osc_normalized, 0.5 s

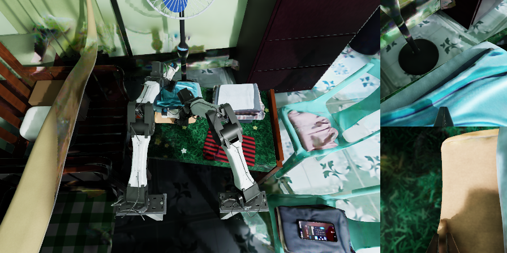R 430 78 61, 12 48 -87, 99 -4 12, 9. L 647 87 122, 58 -43 -69, -61 -80 -1, 0. Camera -139 17 1029, 48 -2 -88, -3 -100 0

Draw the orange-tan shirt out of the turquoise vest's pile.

[-0.003, 0.000, -0.002, 0.010, -0.003, -0.003, 1.00, 0.000, -0.002, -0.016, -0.006, -0.008, 0.009, 1.00]
